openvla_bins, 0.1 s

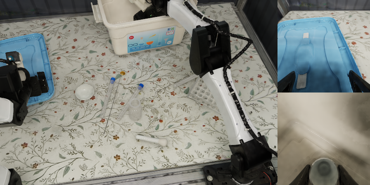R 2 -292 993, -50 4 87, 66 -63 41, 44. L -383 -52 827, -24 -45 86, 97 -16 18, 91. Camera 711, 0 -55 -84

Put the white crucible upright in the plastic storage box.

127 128 128 129 128 128 79 128 128 128 128 128 128 255
